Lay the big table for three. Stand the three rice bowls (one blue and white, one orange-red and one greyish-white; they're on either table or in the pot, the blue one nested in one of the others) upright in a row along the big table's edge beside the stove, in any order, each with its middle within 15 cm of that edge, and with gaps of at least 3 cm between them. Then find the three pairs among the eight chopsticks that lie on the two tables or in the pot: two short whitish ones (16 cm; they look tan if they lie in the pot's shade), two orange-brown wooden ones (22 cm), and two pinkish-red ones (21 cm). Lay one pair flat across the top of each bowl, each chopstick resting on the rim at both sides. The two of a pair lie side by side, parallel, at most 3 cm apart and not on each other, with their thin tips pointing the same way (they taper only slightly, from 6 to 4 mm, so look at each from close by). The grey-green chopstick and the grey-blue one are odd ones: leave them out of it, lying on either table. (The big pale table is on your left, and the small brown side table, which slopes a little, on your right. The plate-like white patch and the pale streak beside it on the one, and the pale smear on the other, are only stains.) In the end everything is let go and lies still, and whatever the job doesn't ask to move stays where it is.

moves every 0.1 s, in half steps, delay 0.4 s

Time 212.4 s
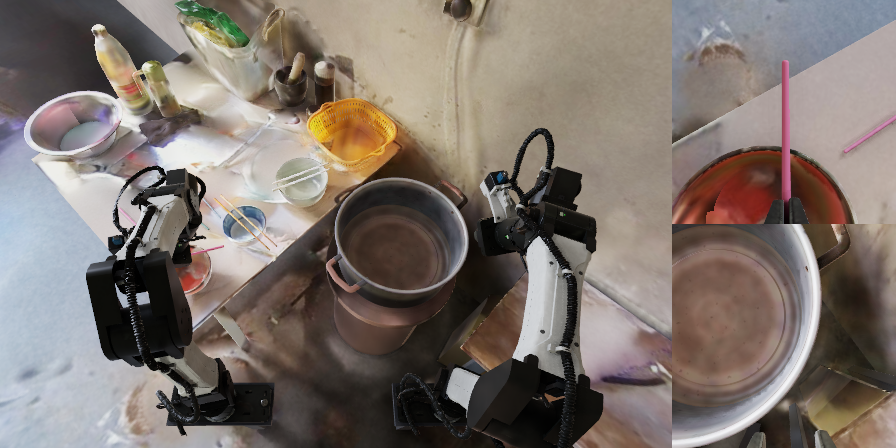C559 R578668344490587549598500520024 L406695340447585493470490595003

L500538500486504497498
L500538500486504497498
L500538500486504497498
L500540500486504497498
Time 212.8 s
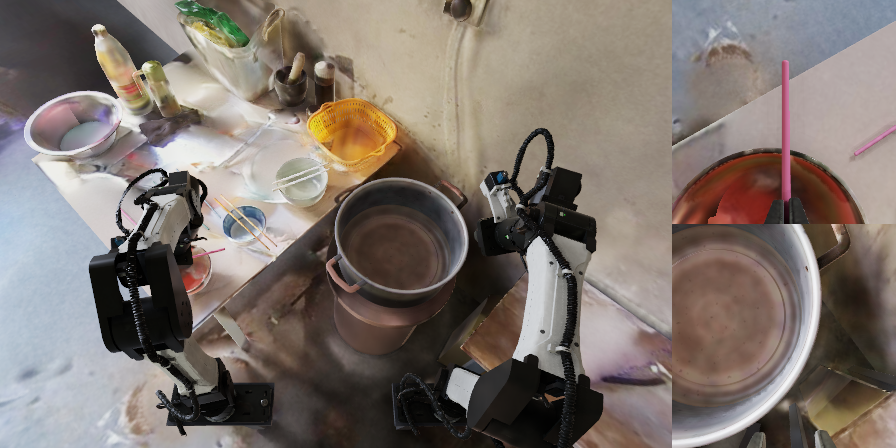C559 R578668344490587549598500520024 L406698340448585489470493595003

L500540498486504497498
L502540498486504497498
L502540498486504497498
L500500500500500500498
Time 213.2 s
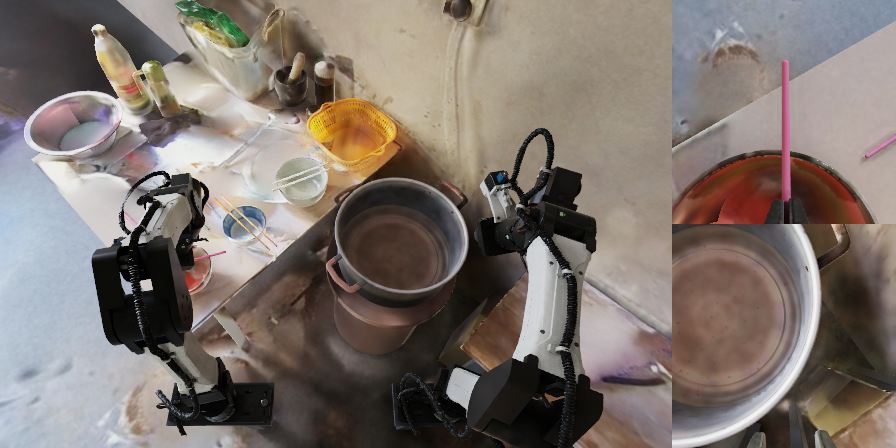C559 R578668344490587549598500520024 L406701339449585486470498595003

hold
hold
hold
L500502500500500500530
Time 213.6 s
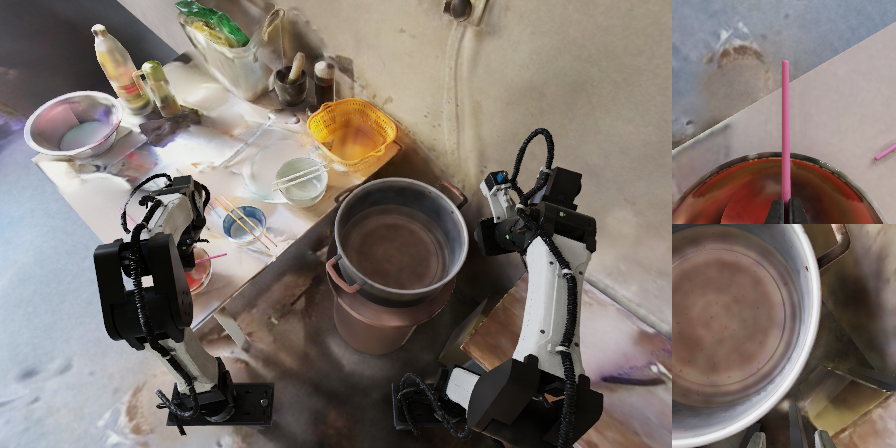C559 R578668344490587549598500520024 L406702339449584484470500595003

L500502500500500500530
L500502500500500500520
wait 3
L500484504506500502500
L498470506512500503500
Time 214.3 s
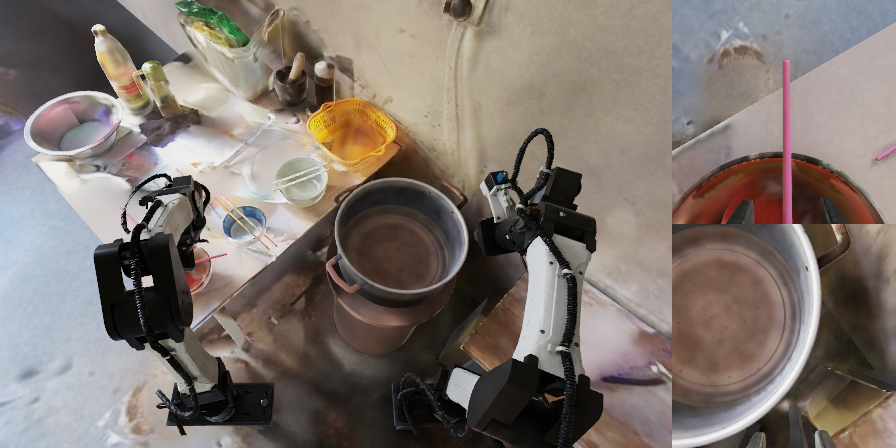C559 R578668344490587549598500520024 L406702338449584484470500595032

L499454508518500505500
L499446508520500505500
L484442523510512497500
L469440538499524490500
L454456559491538483500
L453482574486548479500
L459522575480556475500
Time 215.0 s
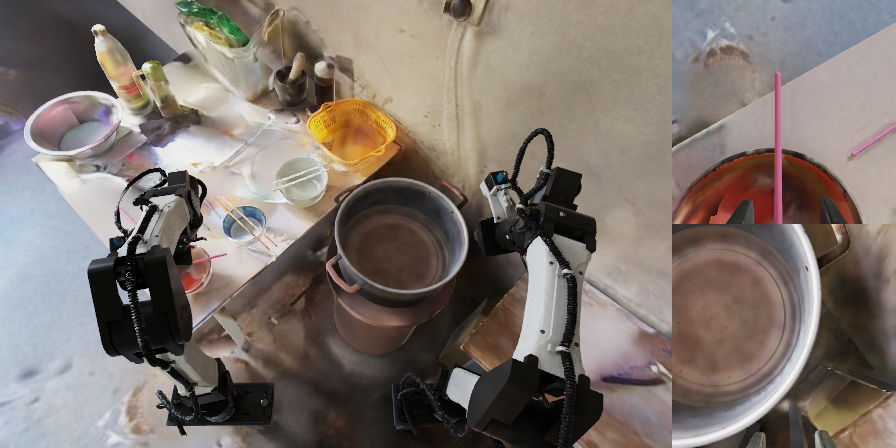C559 R578668344490587549598500520024 L406696339447584491470491595032

L462544579478562472500
L458544587484564473506
L455538597492564476506
L472528580499550482500
